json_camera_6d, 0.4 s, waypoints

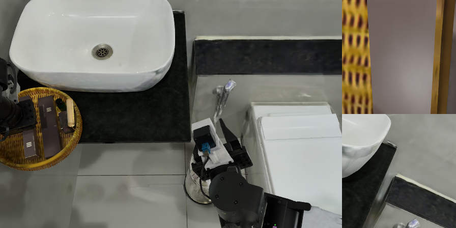R 85 29 554, -13 -78 61, 90 -35 -25, 40. L -383 34 724, -7 32 95, 95 -28 16, 27. Camera 701, 1 -49 -87
{"right": {"position": [0.085, 0.029, 0.554], "rotation": [-0.407, -0.523, -0.749, 0.904, -0.348, -0.249], "gripper": 0.040}, "left": {"position": [-0.383, 0.034, 0.724], "rotation": [-0.313, -0.908, 0.280, 0.947, -0.277, 0.160], "gripper": 0.027}}

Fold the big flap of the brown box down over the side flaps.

{"right": {"position": [0.085, 0.029, 0.554], "rotation": [-0.407, -0.523, -0.749, 0.904, -0.348, -0.249], "gripper": 0.040}, "left": {"position": [-0.383, 0.048, 0.740], "rotation": [-0.315, -0.896, 0.314, 0.947, -0.276, 0.164], "gripper": 0.025}}
